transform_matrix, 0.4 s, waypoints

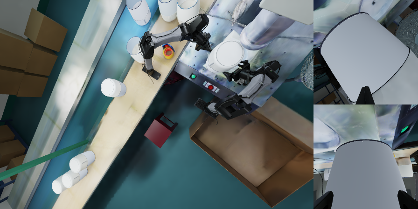R 302 -244 151, 16 76 -64, -96 27 8, 92. L 333 -61 184, -3 -87 -49, 68 -38 63, 0. Camera -38 -136 982, -19 21 -96, 54 -79 -28
right matrix: -0.230 -0.960 0.161 0.302 -0.597 0.270 0.755 -0.244 -0.768 0.078 -0.635 0.151; gripper: 0.092
left matrix: 0.737 0.675 -0.026 0.333 0.315 -0.377 -0.871 -0.061 -0.598 0.634 -0.491 0.184; gripper: 0.000

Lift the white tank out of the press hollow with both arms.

right matrix: -0.141 -0.974 0.178 0.302 -0.529 0.226 0.818 -0.224 -0.837 0.021 -0.547 0.174
left matrix: 0.755 0.651 -0.077 0.313 0.250 -0.396 -0.884 -0.062 -0.606 0.648 -0.462 0.199
